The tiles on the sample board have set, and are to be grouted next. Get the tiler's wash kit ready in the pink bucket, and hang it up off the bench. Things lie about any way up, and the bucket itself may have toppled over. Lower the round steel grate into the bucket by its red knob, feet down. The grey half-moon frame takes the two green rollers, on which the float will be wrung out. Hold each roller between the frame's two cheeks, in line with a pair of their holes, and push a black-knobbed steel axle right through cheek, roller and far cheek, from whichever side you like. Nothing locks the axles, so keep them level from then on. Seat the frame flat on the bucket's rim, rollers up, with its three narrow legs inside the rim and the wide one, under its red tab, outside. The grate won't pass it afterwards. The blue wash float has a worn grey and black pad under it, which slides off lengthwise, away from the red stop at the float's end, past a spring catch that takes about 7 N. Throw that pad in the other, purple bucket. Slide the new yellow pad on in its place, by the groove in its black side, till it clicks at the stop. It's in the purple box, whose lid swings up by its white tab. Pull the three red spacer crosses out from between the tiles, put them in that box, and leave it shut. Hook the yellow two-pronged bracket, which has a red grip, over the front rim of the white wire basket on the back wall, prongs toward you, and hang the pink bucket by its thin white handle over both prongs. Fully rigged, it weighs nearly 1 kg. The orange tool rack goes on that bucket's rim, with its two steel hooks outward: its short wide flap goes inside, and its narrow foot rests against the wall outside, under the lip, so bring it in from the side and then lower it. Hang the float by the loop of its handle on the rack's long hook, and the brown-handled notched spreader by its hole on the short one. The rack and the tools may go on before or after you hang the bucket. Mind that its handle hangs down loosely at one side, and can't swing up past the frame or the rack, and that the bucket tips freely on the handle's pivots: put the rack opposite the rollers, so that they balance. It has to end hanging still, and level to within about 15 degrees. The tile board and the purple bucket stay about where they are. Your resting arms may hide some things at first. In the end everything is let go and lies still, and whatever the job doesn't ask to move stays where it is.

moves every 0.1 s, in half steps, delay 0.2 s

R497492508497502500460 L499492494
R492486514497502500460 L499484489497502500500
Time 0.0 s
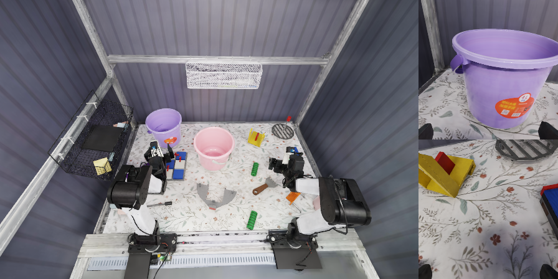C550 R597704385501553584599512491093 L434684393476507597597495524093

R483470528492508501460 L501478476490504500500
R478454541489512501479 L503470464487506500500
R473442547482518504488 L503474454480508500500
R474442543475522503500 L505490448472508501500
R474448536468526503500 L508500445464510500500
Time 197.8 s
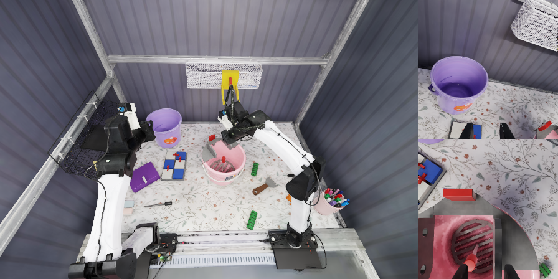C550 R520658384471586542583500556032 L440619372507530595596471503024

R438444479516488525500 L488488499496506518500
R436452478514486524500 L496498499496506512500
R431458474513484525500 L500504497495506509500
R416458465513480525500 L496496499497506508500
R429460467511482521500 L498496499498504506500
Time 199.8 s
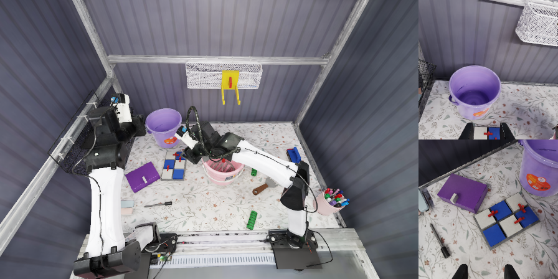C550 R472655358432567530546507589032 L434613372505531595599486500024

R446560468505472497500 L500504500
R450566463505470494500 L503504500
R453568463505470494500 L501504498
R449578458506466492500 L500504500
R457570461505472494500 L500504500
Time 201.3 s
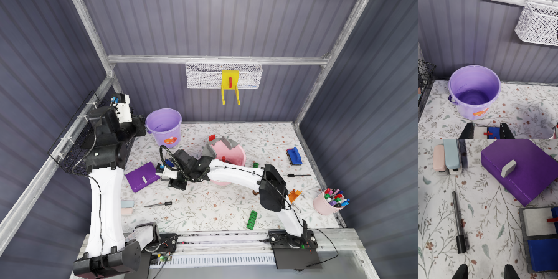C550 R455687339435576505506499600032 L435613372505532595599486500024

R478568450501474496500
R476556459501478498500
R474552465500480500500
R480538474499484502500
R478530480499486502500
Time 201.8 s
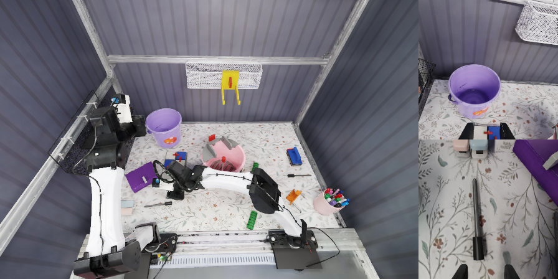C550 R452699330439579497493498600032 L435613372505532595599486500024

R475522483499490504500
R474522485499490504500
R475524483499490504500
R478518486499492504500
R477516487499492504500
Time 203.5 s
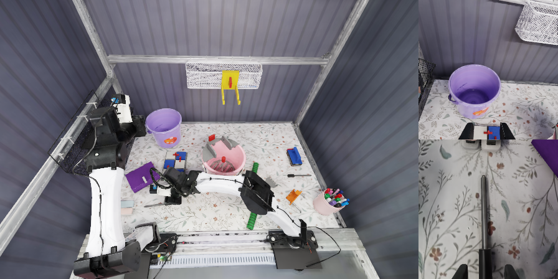C550 R449707328440580494488499599032 L435613372505532595599486500024

R492506491
R492506491
R492506491
R492506491
R492506491
R493506492
R495506493
R495504493
R495504493
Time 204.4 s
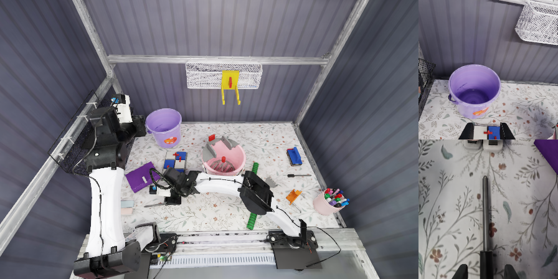C550 R448707327440580493488499599032 L435613372505532595599486500024

R495504493
R495504493
R497504495
R497504495
R495504493
R495504493
R497504495
R497504495
R491508495
R487514495
R474526495
R465536493
R463542492
R468540493
R475530493
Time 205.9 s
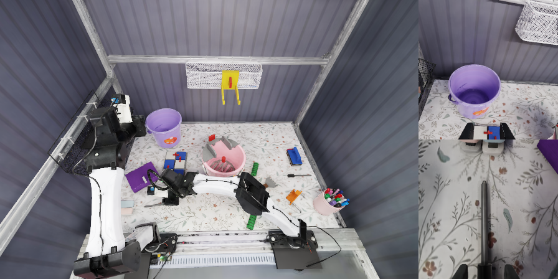C550 R443712327440580493486499599032 L435613372505532595599486500024

R478522496
R482518496
R485518496
R491516495
R492518497
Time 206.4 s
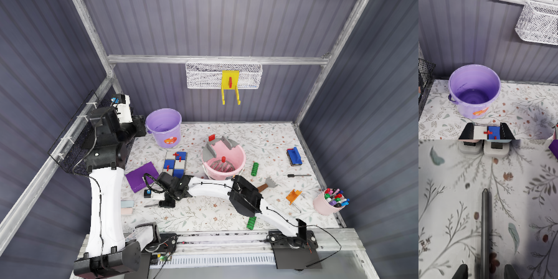C550 R440716327439579492485498599032 L435613372505532595599486500024

R490518497
R490518497
R494520495
R497518495
R497512498
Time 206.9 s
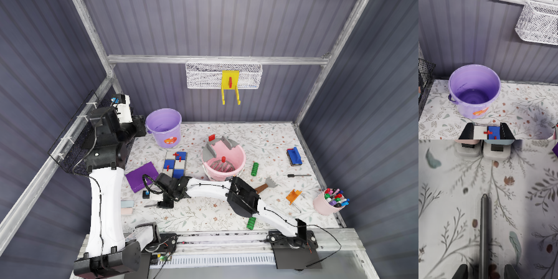C550 R438718326439579492485498599032 L435613372505532595599486500024

R497508498
R498508499
R501510498
R501510498
R502512497
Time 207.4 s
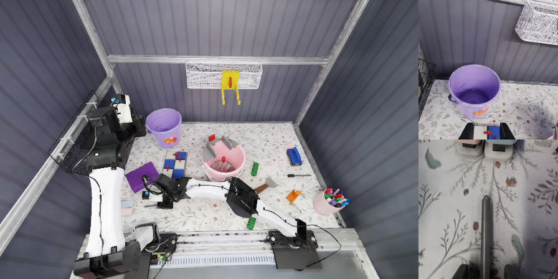C550 R437718326439579492485498599032 L435613372505532595599486500024

R501512498
R502512497
R502512497
R502512497
R502512497
R502512497
R503512500
R503510500
R503506502
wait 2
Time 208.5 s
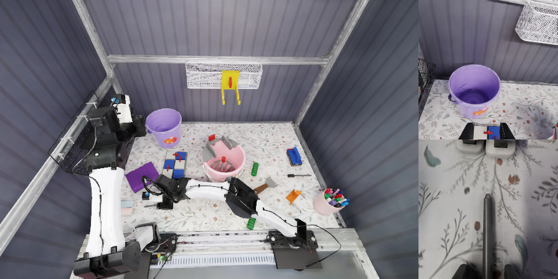C550 R437720326439579492485499599032 L435613372505532595599486500024

R502502501500500500468
R502502501500500500468
R502502501500500500488
R502500501500500500494
R502502501500500500494
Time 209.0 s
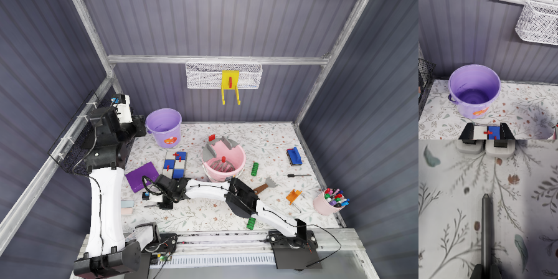C550 R437720326439579492485499599008 L435613372505532595599486500024

R502502501500500500494
R500480503502500501494
R498460503502500504494
R498432503
R498404503502500507494
R503378510500502513494
R509360515498506519494
R507368513498506519494
R517364511493508525494
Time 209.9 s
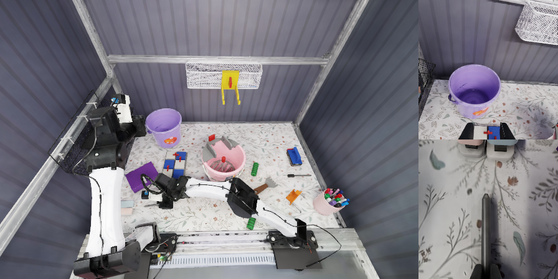C550 R438715325441580491486500599008 L435613372505532595599486500024

R526370515489510530494
R533382516486512527494
R530368523486514537494 L508496499502502497530
R527358524484516543494 L518492496505504494530
R529362518484514543494 L521490496508506493516
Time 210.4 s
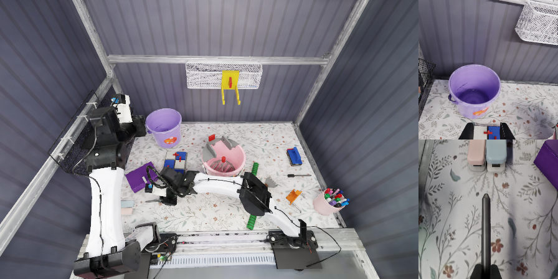C550 R444700326434575491493506600008 L435613372505532595599486500038

R529356518483516548494 L539494490507508485500
R534356519482516549494 L555498488506512477500
R533370516484514546494 L555502488504512475500
R534368519483516548494 L564504484503512470500
R539368518483518550494 L573508478503514464500
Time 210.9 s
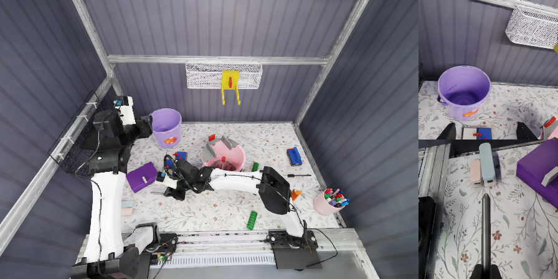C550 R453688328423564491502516599008 L440613371511529595598479495054

R535382514485514544494 L565506482503512467500
R538378517486516547494 L563504478504510465500
R539376518485516549494 L566502478504508462500
R540390516487514543494 L560504481503508467500
R542388518487516546494 L560502478503506464500
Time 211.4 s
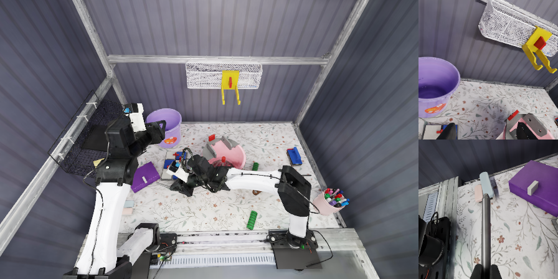C550 R462676330412547494511531594008 L457616366528523593590460483054

R545386517487516549494 L560500476504506462500
R546398513488516544494 L557504476503506464500
R546394516490516545494 L557500473504504462500
R548390517489518547494 L558498472505504461500
R548398517490516545494 L555500472503504464500
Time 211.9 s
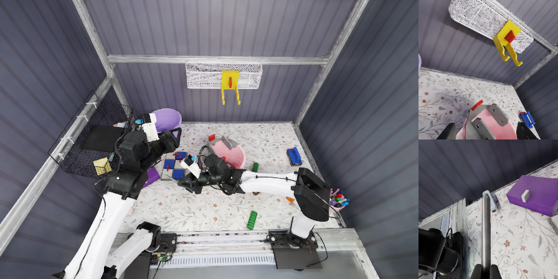C550 R470668331406533500515543589008 L470619360539517590579444476054

R551398519490518545494 L552500469503502464500
R552400521490520545494 L552500467504502462500
R556406519491520544494 L553502465504502462500
R558404520491520544494 L550504463502500461500
R560404521490522545494 L546500460502500461500
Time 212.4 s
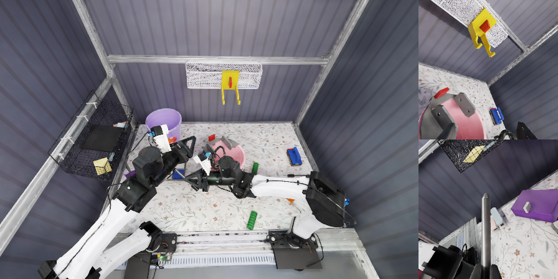C550 R478660333402516507515558580008 L487623351552506585562428467054

R560408521491522544494 L545502459502500461500
R562410521490524545494 L540502455502498461500
R565410521490524545494 L540504452502498461500
R565412521491524544494 L534504453501498463500
R570408521489526547494 L529504454501498463500
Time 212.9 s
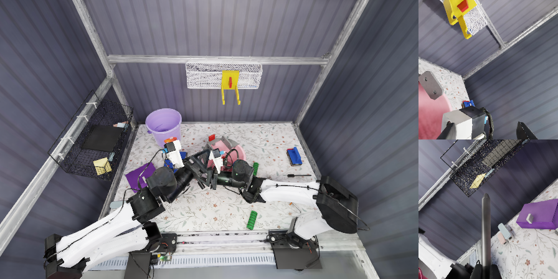C550 R487654335402501517513569571008 L500627339559494581544418462054

R577406522487528549494 L528508451500498464500
R568416520489524543494 L518504461501496470500
R574414522488526544493 L517508465498496473500
R581412523485528549493 L514508465500496474500
R591412520481530551493 L515512461500498477500
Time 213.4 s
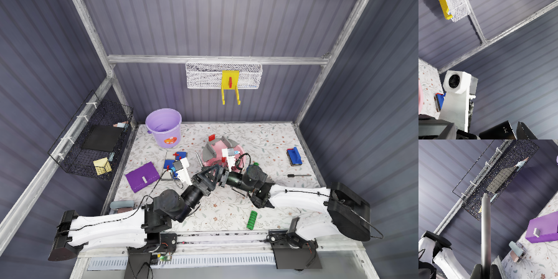C550 R495647337405488529509578562008 L507630328560483578527412460054

R594408520481530554493 L512512466500498480500
R574420515487524543493 L501502483501496486500
R567430515489520537493 L497500490502496491500
R561442513490520533493 L494496495502496494500
R561448510489518530493 L503506492
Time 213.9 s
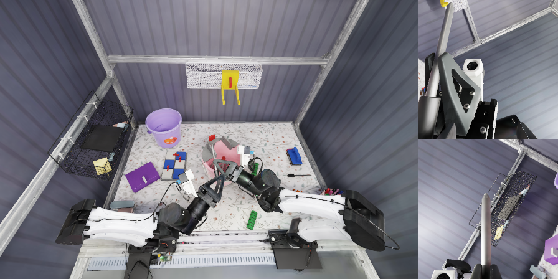C550 R506637340415474545499587550008 L511633322559477578516409461054

R551456507493514525493 L508514493502500507500
R546460506496514522493 L508514496501500508500
R540466504495512519493 L508514496503500510500
R540466504496512518493 L508514496503500510500
R539466502498510516493 L508514496501500511500
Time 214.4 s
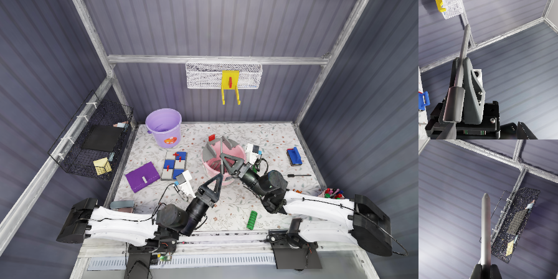C550 R512631342422468554493590543008 L510632321556473578511409461054

R536468500498508516493 L511516496501502511500
R531474499500508513493 L511516496501502511500
R531474499499508512493 L511516496501502511500
R532474497499508512493 L511516496501502511500
R529474495501506511493 L511516496501502511500
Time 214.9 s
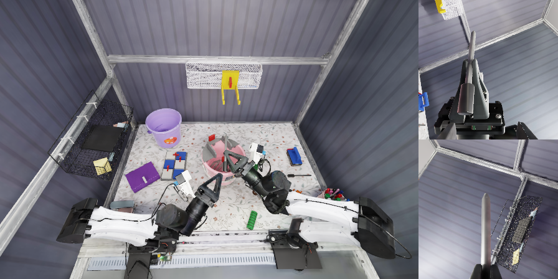C550 R516629344427465559489591540008 L510631321556473578511409461054

R525476494503504510493 L511516496501502511500
R519482495504502508493 L511516496501502511500
R518482494504502508493 L510514497501502511500
R518482494505502507493 L508512496501500508500
R518482494505502507493 L505506497
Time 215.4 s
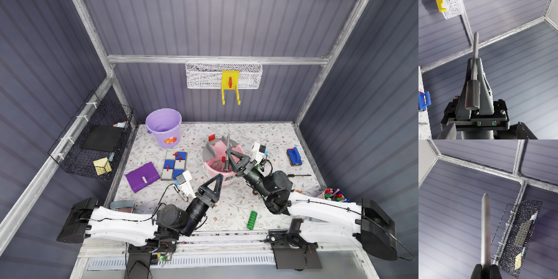C550 R517628344429465561488592538008 L510632321557474578513409461054

R518482494505502507493 L504504498
R518482494505502507493
R518482494505502507493
R518482494505502507493
R518482494505502507493
R514486495503502505493
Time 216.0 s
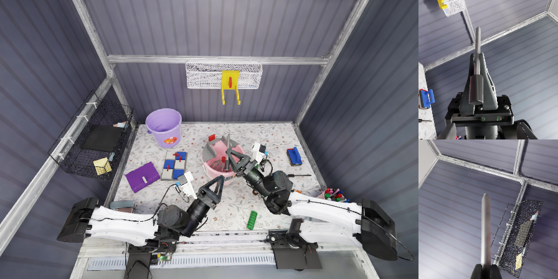C550 R518627344429465561487591538008 L511633321558475578515410460054

R507490498
R506496499
R504496501
R504496501
R504496501
R503494500
R503494500
R503496500
R504496501
R504494501
R503496500
R503496500 L502494507
R503496500 L506490515501500498500
R504496501 L516486525
R503496500 L528482532
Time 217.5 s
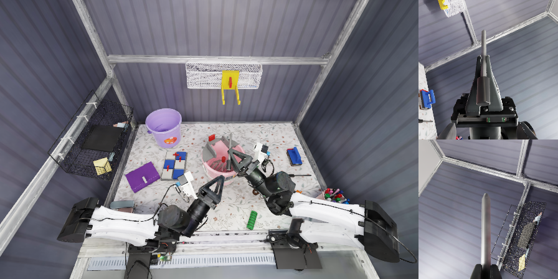C550 R519626344430463561486591539008 L511634321557476579516410460054

R503496500 L534474532502506497500
R503496500 L536474526504510495500
R503496500 L529476518504510495500
R503496500 L526476513501510496500
R503496500 L521472509501510493500
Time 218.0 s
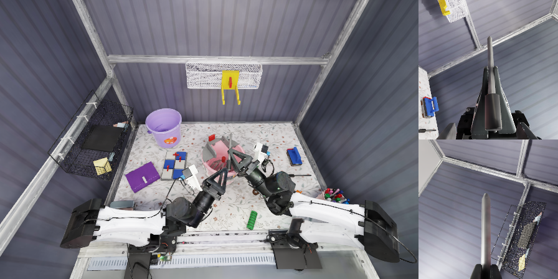C550 R519626344430463561486591539008 L515634328555476580519410460054

L520472510501508493500
L516480505501508496500
L518482506501506496500
L517478508501506496500
L514478508499506494500
